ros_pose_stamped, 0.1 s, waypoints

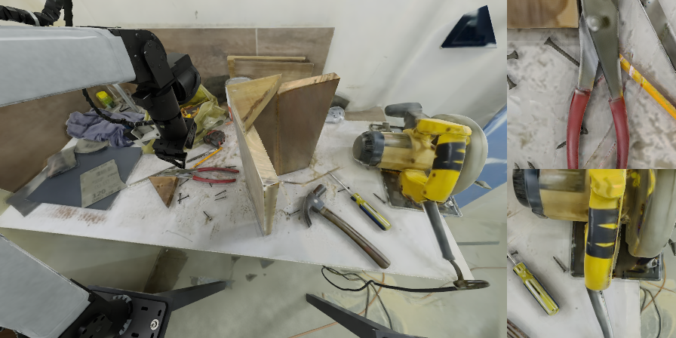R 279 -356 314, 46 1 -89, 0 -100 -1, 93. L 356 245 115, -2 12 -99, 100 5 -1, 65. Camera 112 12 457, 53 11 -84, 11 -99 -6
right_pose: {position: {x: 0.2790, y: -0.3558, z: 0.3140}, orientation: {x: -0.971, y: 0.000, z: -0.237, w: 0.005}}
right_gripper: {position: 0.0932}
left_pose: {position: {x: 0.3560, y: 0.2453, z: 0.1152}, orientation: {x: -0.689, y: -0.722, z: -0.039, w: 0.050}}
left_gripper: {position: 0.0648}

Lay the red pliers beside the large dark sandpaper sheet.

left_pose: {position: {x: 0.3575, y: 0.2431, z: 0.0863}, orientation: {x: -0.687, y: -0.724, z: -0.037, w: 0.046}}
left_gripper: {position: 0.0645}
